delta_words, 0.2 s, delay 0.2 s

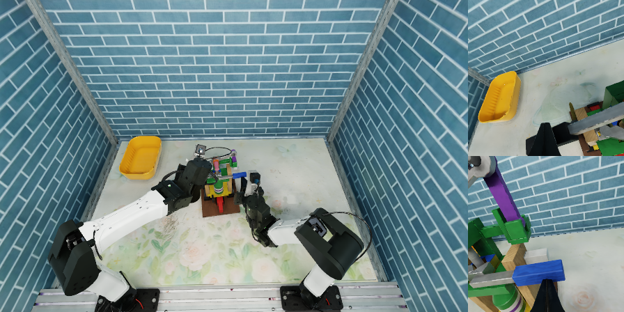R 34 745 498, -23 10 97, 95 21 21, 0. L -150 665 507, -13 44 89, 93 36 -4, 0. Camera 914, 0 77 64, 100 0 0

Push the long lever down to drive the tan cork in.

R tipaway 0 open 1 L left 6 down 10 near 1 ccw 1 tipleft 1
